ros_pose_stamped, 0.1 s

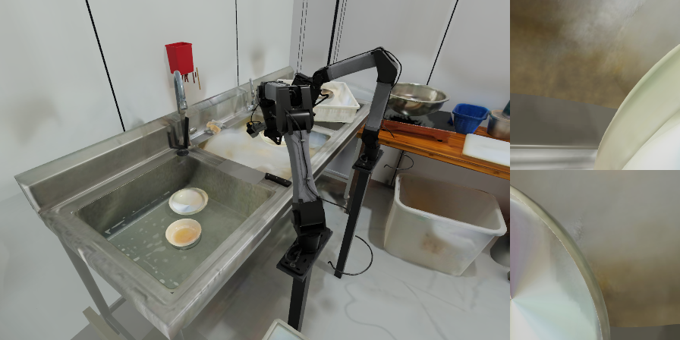R 326 -213 182, 27 28 -92, -26 -90 -35, 10. L 318 -42 180, -9 -34 -94, 39 -88 28, 6. Camera -193 848 707, 48 -68 -55, -82 -58 0
right_pose: {position: {x: 0.3261, y: -0.2134, z: 0.1819}, orientation: {x: -0.967, y: 0.156, z: -0.114, w: 0.164}}
right_gripper: {position: 0.0100}
left_pose: {position: {x: 0.3180, y: -0.0416, z: 0.1796}, orientation: {x: 0.966, y: 0.190, z: -0.076, w: 0.159}}
left_gripper: {position: 0.0055}

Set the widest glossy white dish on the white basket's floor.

right_pose: {position: {x: 0.3284, y: -0.2143, z: 0.1728}, orientation: {x: -0.968, y: 0.167, z: -0.101, w: 0.159}}
right_gripper: {position: 0.0000}
left_pose: {position: {x: 0.3178, y: -0.0414, z: 0.1814}, orientation: {x: 0.966, y: 0.189, z: -0.076, w: 0.159}}
left_gripper: {position: 0.0000}
